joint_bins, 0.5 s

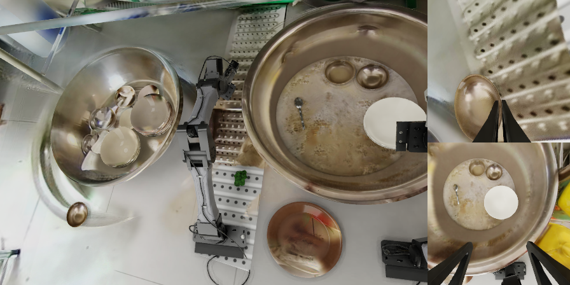R joints 16 77 99 -83 9 14, 279 -254 309, 47 -1 -88, -1 -100 0, 92. L joints 2 141 119 -39 -3 33, 591 336 35, 47 6 -88, -44 -85 -30, 7. Camera 0 8 1059, 30 31 -90, 10 -95 -30

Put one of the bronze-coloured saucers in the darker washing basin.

128 128 128 128 128 128 255 127 115 132 133 129 130 0
